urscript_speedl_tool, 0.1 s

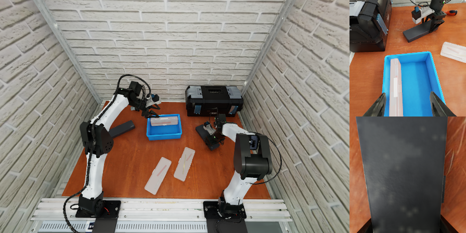R 247 779 415, -10 97 20, 89 0 45, 68. L -97 604 519, 79 61 3, 1 4 -100, 60. Camera 800, 1 78 63, 100 -1 0

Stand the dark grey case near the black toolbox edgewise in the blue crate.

speedl(in_tool([0.061, -0.001, -0.214, -0.41, 0.03, -0.21]), a=5) # right
rq_move(179) # right
speedl(in_tool([0.082, 0.099, -0.105, -0.09, 0.00, 0.11]), a=5) # left
rq_move(91) # left
